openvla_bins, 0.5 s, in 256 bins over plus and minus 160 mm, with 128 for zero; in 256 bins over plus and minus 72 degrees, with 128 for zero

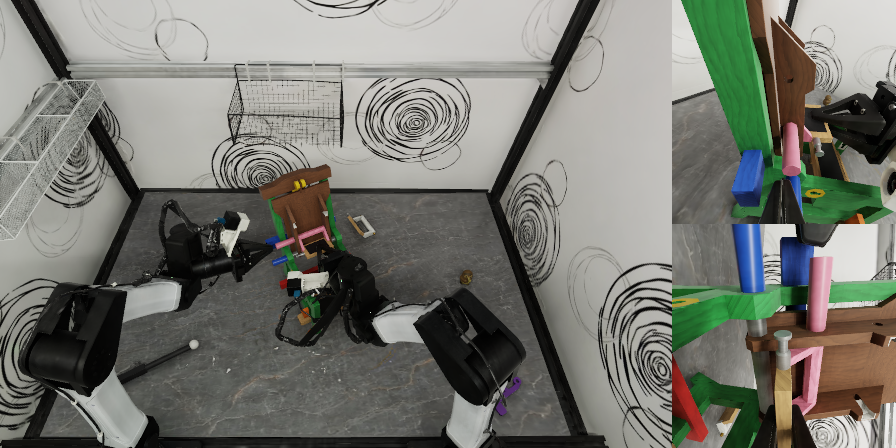R -34 63 907, -45 -55 70, -7 -76 -64, 8. L -160 59 894, 88 -22 42, 47 49 -73, 3. Camera 897, 1 -64 -77

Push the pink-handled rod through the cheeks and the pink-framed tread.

135 137 120 128 128 128 92 120 131 125 128 128 128 9
